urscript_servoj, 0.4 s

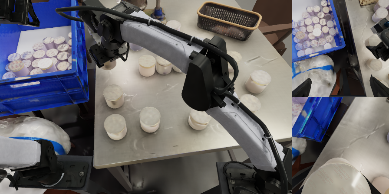R joints 54 150 150 -61 7 11, 374 183 100, 39 33 -86, 65 -76 1, 65. L joints 12 76 100 -84 6 12, 276 343 313, 51 1 -86, -1 -100 -2, 92. Camera -95 9 565, 55 5 -83, 5 -100 -3
servoj([0.9414, 2.6111, 2.6198, -1.0730, 0.1308, 0.1988]) # right
rq_move(75) # right
servoj([0.2038, 1.3348, 1.7441, -1.4629, 0.1040, 0.2032]) # left
rq_move(0) # left

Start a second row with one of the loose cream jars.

servoj([0.9247, 2.3580, 2.1553, -0.8776, 0.1381, 0.2032]) # right
rq_move(94) # right
